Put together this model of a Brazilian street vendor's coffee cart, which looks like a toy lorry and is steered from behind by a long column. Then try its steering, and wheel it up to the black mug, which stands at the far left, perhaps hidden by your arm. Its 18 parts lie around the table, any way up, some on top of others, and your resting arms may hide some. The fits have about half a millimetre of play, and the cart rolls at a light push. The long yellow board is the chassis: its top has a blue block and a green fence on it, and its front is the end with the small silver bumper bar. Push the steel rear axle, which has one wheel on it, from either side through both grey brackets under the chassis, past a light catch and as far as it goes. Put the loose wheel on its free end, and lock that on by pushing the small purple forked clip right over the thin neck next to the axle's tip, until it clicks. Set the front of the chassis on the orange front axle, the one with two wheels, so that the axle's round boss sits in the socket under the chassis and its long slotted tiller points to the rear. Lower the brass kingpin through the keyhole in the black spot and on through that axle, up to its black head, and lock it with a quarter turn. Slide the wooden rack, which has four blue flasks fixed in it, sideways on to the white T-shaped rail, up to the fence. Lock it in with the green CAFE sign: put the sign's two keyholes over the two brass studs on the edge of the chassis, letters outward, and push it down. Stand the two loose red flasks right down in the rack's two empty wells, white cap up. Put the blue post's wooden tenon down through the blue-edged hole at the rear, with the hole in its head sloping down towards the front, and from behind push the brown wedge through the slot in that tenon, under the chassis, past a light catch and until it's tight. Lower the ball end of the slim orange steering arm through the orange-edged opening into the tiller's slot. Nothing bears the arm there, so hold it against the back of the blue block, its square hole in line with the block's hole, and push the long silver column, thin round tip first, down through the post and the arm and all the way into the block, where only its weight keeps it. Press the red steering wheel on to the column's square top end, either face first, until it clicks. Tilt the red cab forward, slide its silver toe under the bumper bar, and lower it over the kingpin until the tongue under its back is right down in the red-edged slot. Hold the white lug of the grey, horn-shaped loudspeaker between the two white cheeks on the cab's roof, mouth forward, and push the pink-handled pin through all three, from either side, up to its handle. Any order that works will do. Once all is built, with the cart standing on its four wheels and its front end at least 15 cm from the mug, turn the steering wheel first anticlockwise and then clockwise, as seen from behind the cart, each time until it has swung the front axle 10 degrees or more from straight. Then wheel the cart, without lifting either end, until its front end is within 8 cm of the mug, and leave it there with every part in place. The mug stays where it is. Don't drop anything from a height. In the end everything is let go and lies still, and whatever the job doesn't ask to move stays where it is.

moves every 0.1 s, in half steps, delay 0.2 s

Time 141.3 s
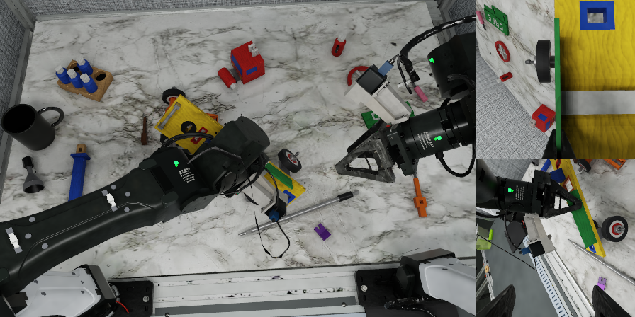C568 R537628299425566497548558566070 L505659316542576550436563457004

R538486454524516470482
R545522469512522462500
R549548478503528454500
R544556488499526457500
R545572500494530454500
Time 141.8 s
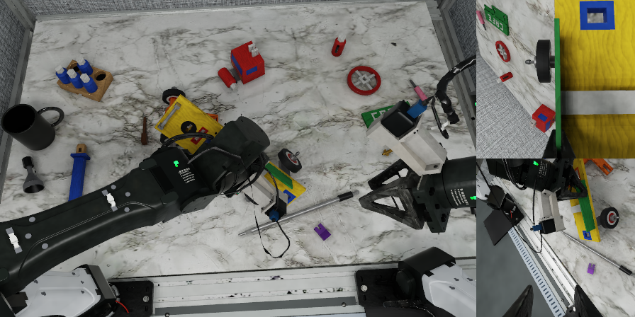C568 R541623284435575510555537575038 L505659316542576550436564457004

R544582511490530453500
R538576514490526457500
R535578515491524455500
R535580515490522453500
R529570514492518458500
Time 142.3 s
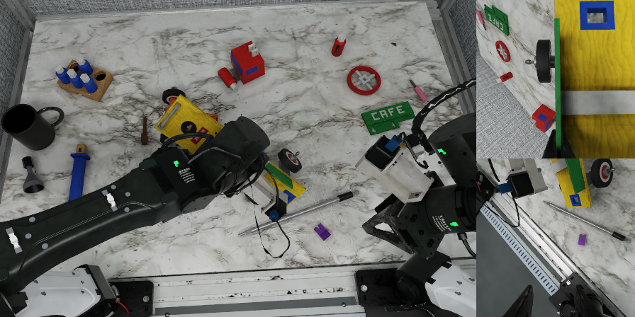C568 R546636280453588508566529569038 L505659316542576550436564457004

R530574515491516455500
R532576512491514451500
R528564512494512459500
R517568520498510463500
R507570526503510468500
